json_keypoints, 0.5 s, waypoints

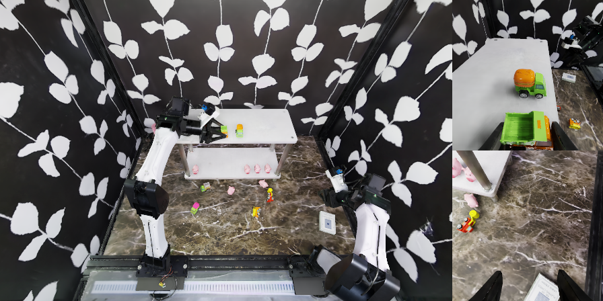R 251 -372 180, 62 18 -77, 27 -96 -1, 58. L 421 68 365, 10 -95 -29, -99 -11 2, 46. Camera -110 60 906, 63 -1 -78, 0 -100 1
{"right": {"points": [177.5, -393.3, 272.2, 240.9, -334.3, 180.4, 261.8, -409.4, 179.7]}, "left": {"points": [408.6, 182.3, 399.6, 388.5, 64.3, 366.0, 453.6, 71.8, 364.5]}}

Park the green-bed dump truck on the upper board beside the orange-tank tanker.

{"right": {"points": [193.2, -386.0, 253.9, 251.0, -309.7, 169.1, 292.0, -388.0, 172.8]}, "left": {"points": [408.9, 182.2, 399.8, 373.6, 62.3, 365.9, 470.1, 73.4, 365.6]}}
